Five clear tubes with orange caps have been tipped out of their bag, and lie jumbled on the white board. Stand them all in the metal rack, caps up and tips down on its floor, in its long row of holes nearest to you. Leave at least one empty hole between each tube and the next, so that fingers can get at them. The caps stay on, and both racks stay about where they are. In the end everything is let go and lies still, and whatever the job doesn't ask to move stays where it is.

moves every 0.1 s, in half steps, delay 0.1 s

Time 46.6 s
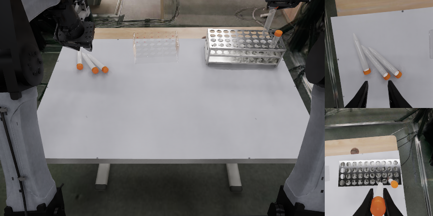C554 R580590403504585553600500493019 L440621394497595532600506494035

R496506494 L502496501
R496506494 L502494501
R496504494 L500496500
R495504496 L500496500
R497502497 L500496500
L500494500
L500494500
R497500497 L500494500
L500494500
L500494500
L500494500
L500494500
R498498499499500506509 L487496509503494499500
R497494501500500513500 L473496520503488499500
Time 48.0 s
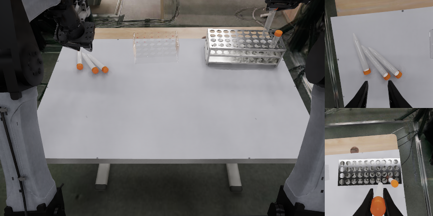C554 R580591403504586552600500493019 L440621394496595532600506494035

R497494503500500515500 L460502530504482500500
R498492508501500516500 L451510539503478499500
R501500507503502512500 L439528542501472498500
R500508504504502511500 L433536549500468496500
R498510504506502507500 L436546548500466496500
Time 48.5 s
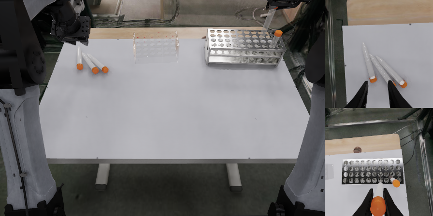C554 R580590403499586551600505494019 L435621401494593536600506501035

R497500505508502506500 L440548549501464494500
R499480511514502504500 L452552542503466495500
R500464513519502502500 L460554539505468494500
R501472512516502503500 L472552527504472495500
R502476510516502503500 L480544528506476496500
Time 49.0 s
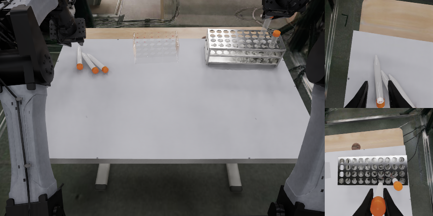C554 R579597402498587549600506494019 L428630410490593536598504518035

R501484512516502503500 L480536528506480496500
R501492512514502502500 L478532527505486498500
R503496512514502502500 L480532524505490498500
R503500512514502502500 L480532519504492500500
R501502512514502502500 L479532517503492499500
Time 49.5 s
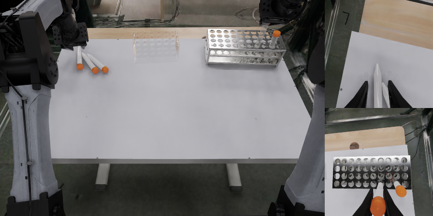C554 R579603403498587550600506494019 L427636413488592537597503524035

R503498512514502502500 L480532515503492499500
R502494514514502502500 L487532509499494497500
R502492514514502502500 L492526503498494495500
R502490514514502502500 L492520503500494496500
R502490514514502502500 L492516503500494496500
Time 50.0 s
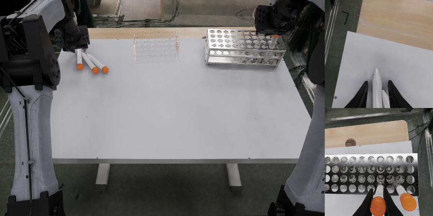C554 R579611403498587549600506494019 L427639414488592537597503524035

R504478511515504500500 L492516503500496496500
R504468506514504498500 L492516503500496496500
R503476503510504498500 L492516503500496496500
R504484506507504499500 L492516503500496496500
R504488506506504501500 L490514502500496496500
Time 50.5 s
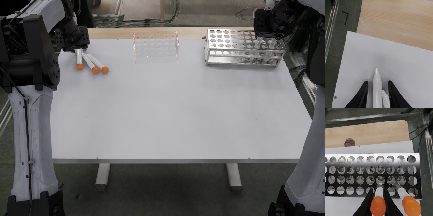C554 R579613403498586551600506494019 L427639414488592537597503524035

R504494506504504500500 L490514502499494497500
R502500505 L492510503
R502506505503502499500 L495508502
R503508503 L496508500
R504506502 L496508498
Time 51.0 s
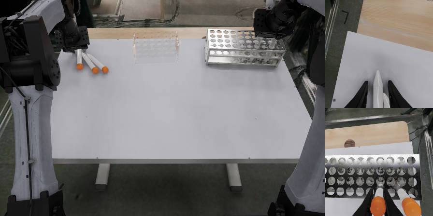C554 R579613403498585552600506494019 L427640414489592537597502525035

R504508502 L496508498
R503508499 L496508498
R503506499 L496508498
R503508499 L496508498
R503506499 L496508498
R503508499 L496508498
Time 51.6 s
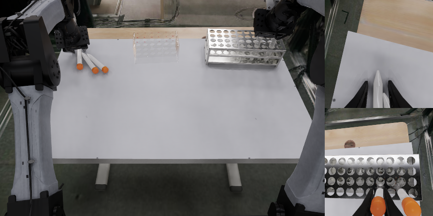C554 R579613404498585552600506494019 L427640414489592537597502526035

R503508499 L496508498
R501508498 L496508498
R501508498 L497508497
R503506499 L498508495
R503508499 L500508496
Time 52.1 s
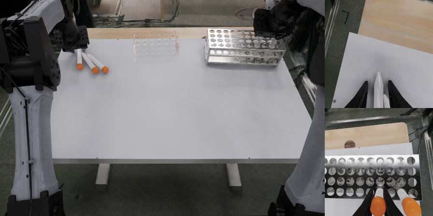C554 R579613404498585553600506494019 L426640415489592537596501526035

R503508499 L500508496
R501508498497504501514 L504512495
R503508499497504501513 L511518496
R501508498497504501508 L509516495498502499464
R503506499 L506512496498502499464
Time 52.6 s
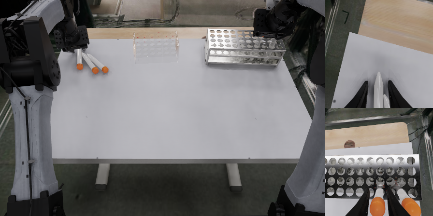C554 R579613404498585552600506494032 L426640415488592538596501527024

R504476495502504501500 L509514495496504498487
R506446492504504500500 L509514495496504498487
R505438494507504499500 L509512495496504498487
R502408490513500500500 L509512495
R501382487520496500500 L510512493
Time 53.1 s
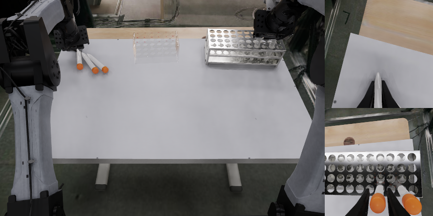C554 R579613402498587550600506494032 L426640415488592538596501527013

R502390490520498500500 L510512493
R495388482526492501523 L511474490500504500490
R484392473529484500523 L511436485503504499490
R460406464530480501512 L511414481504502495490
R441412466533476500500 L511394476505500489490
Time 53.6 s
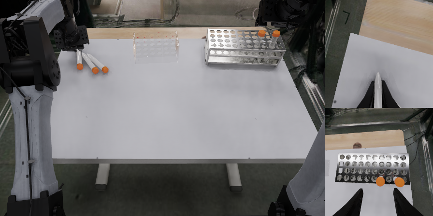C554 R578598397497582557600505498055 L426640415488592537596501527013

R429420472535476501500 L507374479510498487490
R419436476534476503500 L515360476511492481490
R412446477536476503500 L525352474512488475490
R421452481536480503500 L534358474511488472490
R426452483538480504500 L555376466508488468490
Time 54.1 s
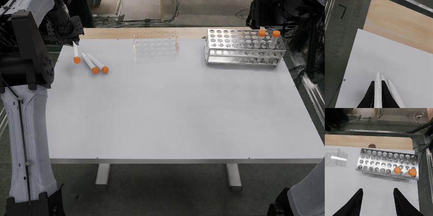C554 R565592387488574566599505512055 L428629411496593536594491532013

R427448486537482506500 L574392459502488468490
R426448483539482507500 L587406454498490466490
R419448480539482507500 L600422456497488463490
R416448477540480508500 L614430458496488461490
R426448483538484509500 L606434461496488465490
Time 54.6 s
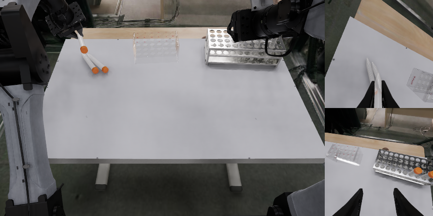C554 R551591379479564574597503525055 L438618406510593535587475542013

R429446482540486510500 L605436465496486465490
R427446482539486511500 L603438464496484465490
R434450480537488511500 L594442464495486467490
R433446482537490511500 L599440467495486467490
R434446480539490511500 L603438468496484465490
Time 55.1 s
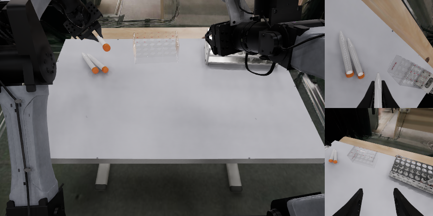C554 R536590372467552579593501537055 L455616400525592529576462553013

R438448482536492512500 L594440469495486467490
R434448480535490514500 L598438468494486466490
R431446483536490517500 L600436469492484465490
R435448483534490516500 L594440469492486470490
R435468497530492516500 L593440466489488471490
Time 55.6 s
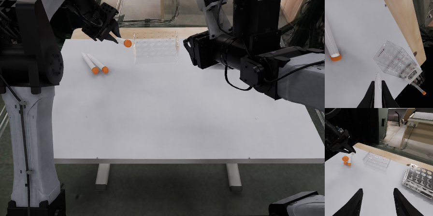C554 R522589365457540581588499548055 L471615396539589524562456565013

R438484511526492514500 L591440465489488471490
R442496520523494513500 L581440467491488472490
R444504525520488514500 L580444466488490473490
R452494526524486515500 L574444468489490475490
R460478524524486515500 L563446474494494480490
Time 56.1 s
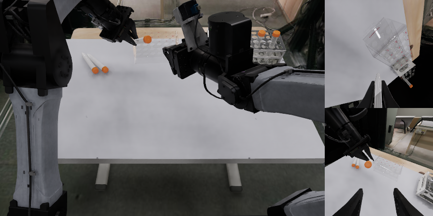C554 R510594366449532580584498554055 L484613392549585518549456575013

R465466523524490515500 L555448477495496482490
R469458523521492512500 L548450478496496485490
R475458521519494511500 L540454481499498488490
R481458518515496509500 L532462484500500491490
R487456514515498509500 L524468487503502495490
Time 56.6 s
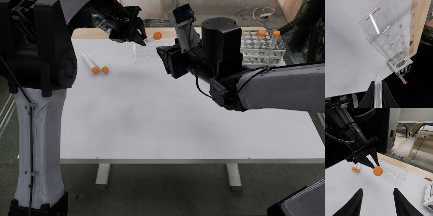C554 R507596370446527580582498557055 L491612391554583515542458581013

R489460510514498509500 L517474488502504496490
R491464509512500508500 L514480489
R493468510510500507500 L513486491501504498490
R496472509508500506500 L511488490
R494472508508500506500 L511488490
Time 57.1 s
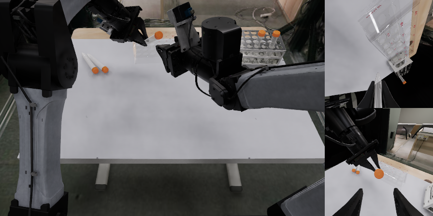C554 R507595370446525580582497557055 L491612390555582514541459581013

R494472508508500506500 L511488490
R493472510508500506500 L511488490
R494472508508500506500 L511488490
R494472508508500506500 L511488490
R494472508508500506500 L510488492
R496472509508500506500 L510488492
R493472510508500506500 L506490492
R494472508508500506500 L503490493
R494472508508500506500 L501490494
R494474508508500506500 L501490494
R496474509508500506500 L501490494
R496474509508500506500 L501490494
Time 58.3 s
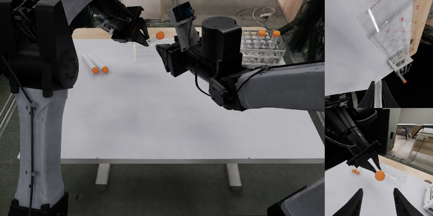C554 R507595370446525580582497557055 L492612390555582514541458581013

R494476508506500505500 L501490494
R494476508506500505500 L501490494
R494476508506500505500 L501490494
R494476508506500505500 L501490494
R495476506506500505500 L502490496
R497476507506500505500 L502488496
R495480506506500505500 L501488498
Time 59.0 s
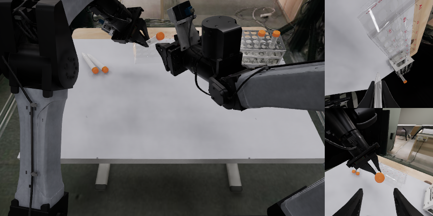C554 R506594370445524580582497557055 L492612390555582513541459581013

R496482505505500504500 L502488496
R496482505505500504500 L502486496
R497484505 L501488498
R497484505 L501486498
R496484505 L501486498
R496484505 L501486498
R497484505 L501486498
R497484505 L501486498
R496484505 L501486498
R496484505 L501486498
R496484505 L503488499
R497484505 L501490498
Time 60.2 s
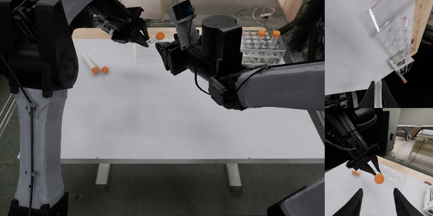C554 R506594371445523580582497557055 L492612389555582513541459581013

R497484505 L501490498
R498486504 L500490500
R498490504 L501490498
R497490503 L500492500
R498490504 L500490500
R498490504 L500490500
R497490503 L502490501
R497490501 L502492501
R490488511 L500496500
R484488521505500504500 L500500500500500500490
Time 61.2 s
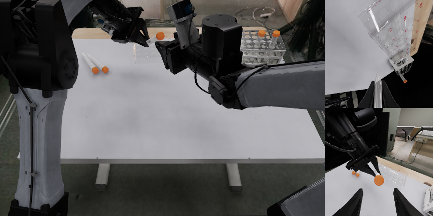C554 R506593371445522581582497557055 L492612389555582513541459581013

R478494534505500504500
R476504537
R477504536503502503500
R478500534
R483494527503504503500
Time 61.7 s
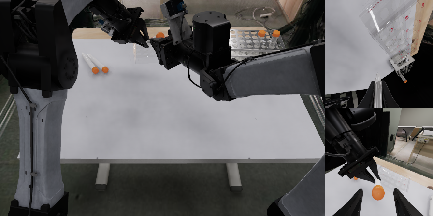C554 R502595377445522580582497557055 L492612389555582513541460582013

R486492525
R494498513501502503500
R497504505499500502500
R500504500499500502460
R500502500499500502460
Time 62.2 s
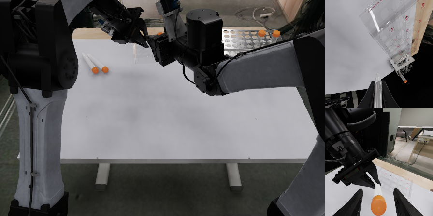C554 R500596380445522581582497557046 L492612389555582513541460582013

R500502500500500500463
R500502500500500500480
R500502500500500500481
R499502502500500500481
R502502501
hold
L500500500500500500523
L500500500500500500523
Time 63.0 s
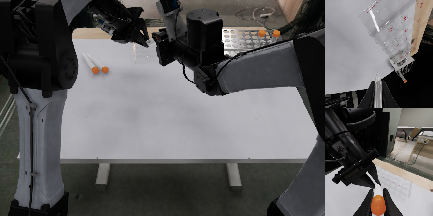C554 R500596380445522581582497557019 L492612389555582513541459581015

L500500500500500500519
hold
L487482499502500501500
L477464498503498499500
R513498500 L461444493504498500500
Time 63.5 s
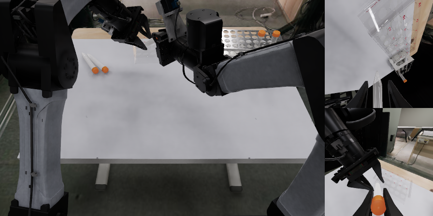C554 R500596380445522581582497557019 L492611389556582513541459581035

R528494502500496500490 L449430487505498503500
R544470505500500500490 L427428486511498518500
R559446510500504500490 L416434485515498534500
R572442511493514497490 L410462485513500543500
R579440515488522492490 L407488486510502549500
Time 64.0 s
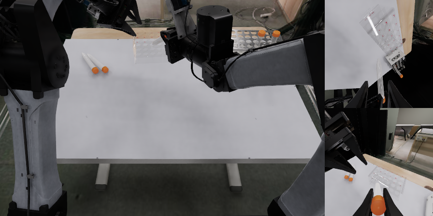C554 R507595382447524582584498555019 L485597388551584520544455578035

R567456511486520491490 L416510492504500544500
R575476510478524490490 L411528496503500546500
R584490508470526488490 L410534500502500547500
R579490506472524489490 L420530502503500541500
R585486506472526489490 L413532502503500546500
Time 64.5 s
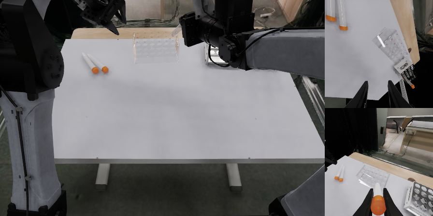C554 R520588387459535584590499544019 L474598387531592523555463574035

R588490505467526489490 L409532502504500548500
R574494501471522491490 L420526502505500542500
R580504504467524491490 L416528510506502545500
R584524504459526490490 L411530512506502549500
R572530502462522491490 L422528512504502544500
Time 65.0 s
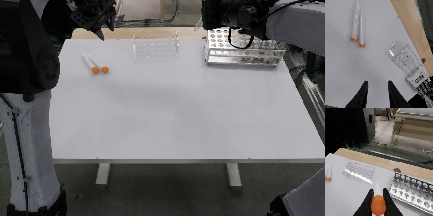C554 R533584391473549583595500531019 L463602387511596524565475572035

R579524501460524490490 L430540514502502543500
R584520495460526492490 L439550518500504544500
R577508496464524492490 L447556515497504540500
R586504496463526494490 L453566516495504540500
R587508492460526492490 L459584516490504540500
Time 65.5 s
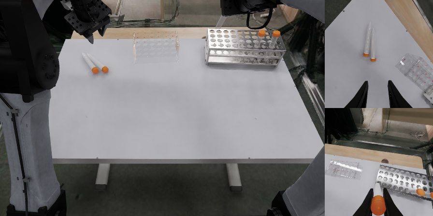C554 R547584395486564575598500517019 L455607388492596526571487570035

R575512491463522494490 L467586513488502534500
R577520491462524496490 L475588515489502528500
R571526489460522495490 L476578513490500522500
R561524491466520497490 L478566510492500518500
R553532489469518496490 L480554506493498515500
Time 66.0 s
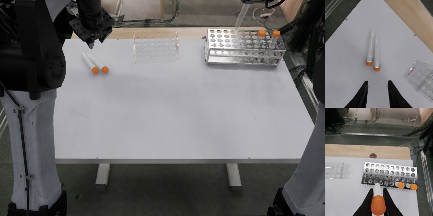C554 R561582401497576565600500504019 L453614391481595525573497568035

R542536486470516497490 L483546503492498512500
R534532494475514497490 L485544500491498509500
R525526489481512498490 L485544500491498509500
R521522488486508498490 L485542500491498509500
R518516491489504499490 L485542500491498509500
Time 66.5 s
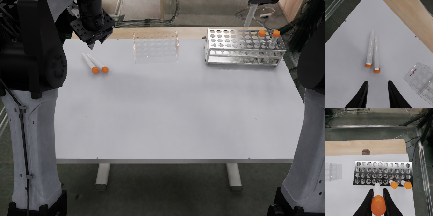C554 R567587403502583556600499498019 L453615392481595525573497568035

R515512500 L485542500491498509500
R515516505496502500490 L485542500491498509500
R512514499 L486542498491498509500
R505514494 L486536498494498508500
R501514489495500502490 L487520499497498507500
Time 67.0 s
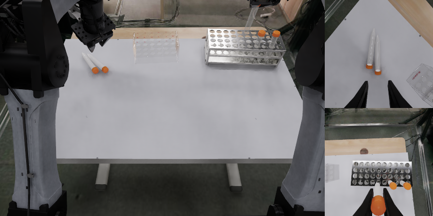C554 R568589404503584554600499497019 L452619392479595522573500568035

R501516489493500501490 L489512499497498505500
R501512489495500502490 L490510498
R500508491 L492510498
R500510491 L492510498
R500508491 L492510498
R500510491 L492510498
R500508491 L492510498
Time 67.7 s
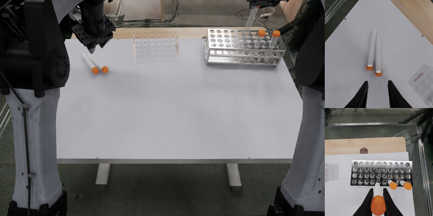C554 R568589404503584554600499497019 L452620392478595522573501568035

R500508491 L492508498
R501510489 L495504497
R500508491 L496500498
R500508491
R500506491
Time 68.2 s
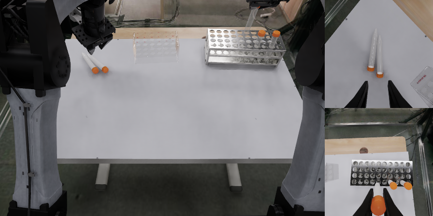C554 R568590404503584554600499497019 L451621392477595521573502569035

R500506491
R500506491
R500506491
R500506491
R500506491
R500506491
R500506491
R501502494
R503498495
R503494495
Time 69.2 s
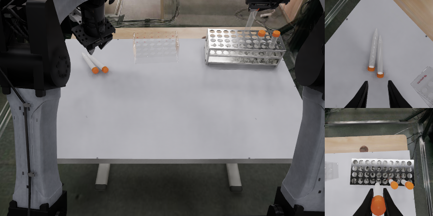C554 R568591403502585552600499497019 L451621392477595521573503569035

R503494495
R503494495
R503494495
R503494495
R503494495
R503494495
R502494496
R501492498500500496509 L494506508499500497495
R499492502502500490500 L491510515498500495495
R500490504503500488500 L490522526499500493495
R502488505504500486500 L488536530495502491495
R503496503503500488500 L487550527493502490495
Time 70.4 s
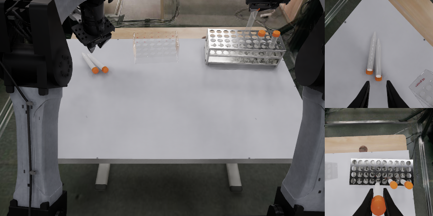C554 R568591403503585552600498496019 L450622395477595522572502569029

R499502502502498490500 L490558526492504490500
R499506502503498493500 L494554522493504490500
R498500504505498494500 L496548522498504490500
R499490506507500494500 L499536517500504491500
R498482508511500494500 L501528516502504492500
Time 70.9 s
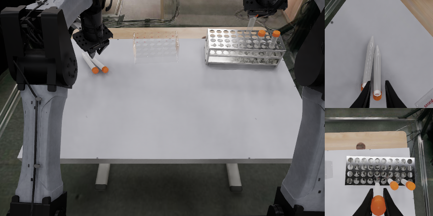C554 R568596403505587550600496497019 L447632399480596517572503569026

R498484508511500494500 L501520512500504496500
R499490506510500493500 L502518505499502497500
R500490509511500494500 L503512503
R499490511513500495500 L501508503
R498492508513498495500 L501508503
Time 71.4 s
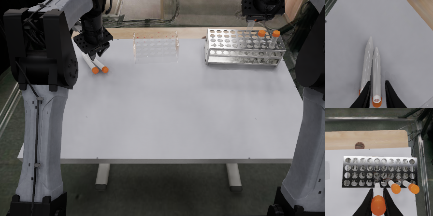C554 R569600403505586550600496496019 L447634399480597517573503569026

R498492510513498495500 L501508503
R498496510513498495500 L501508503
R498500510513500495500 L501508503
R498504510511500494500 L501508503
R499504511511500494500 L501508503
